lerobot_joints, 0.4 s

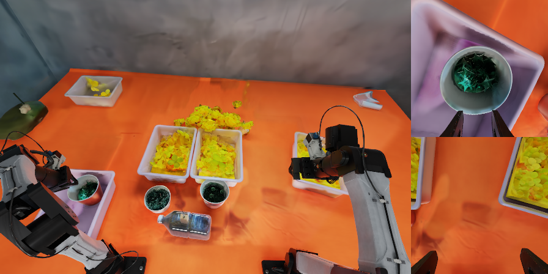R joints -8 71 85 -78 -4 -8, 263 -337 277, 44 1 -90, 1 -100 0, 92. L joints 49 95 82 -71 17 25, 247 521 158, 28 -12 -95, 37 -90 22, 33. Camera -88 15 834, 66 -1 -75, 2 -100 3
{"right_j1.pos": -8.3, "right_j2.pos": 71.4, "right_j3.pos": 85.4, "right_j4.pos": -78.3, "right_j5.pos": -3.9, "right_j6.pos": -8.0, "right_grip.pos": 99, "left_j1.pos": 49.0, "left_j2.pos": 95.3, "left_j3.pos": 82.0, "left_j4.pos": -70.8, "left_j5.pos": 16.9, "left_j6.pos": 24.7, "left_grip.pos": 35}

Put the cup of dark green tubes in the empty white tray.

{"right_j1.pos": -8.3, "right_j2.pos": 71.4, "right_j3.pos": 85.4, "right_j4.pos": -78.3, "right_j5.pos": -3.9, "right_j6.pos": -8.0, "right_grip.pos": 100, "left_j1.pos": 36.6, "left_j2.pos": 87.4, "left_j3.pos": 77.2, "left_j4.pos": -71.5, "left_j5.pos": 14.3, "left_j6.pos": 11.4, "left_grip.pos": 34}
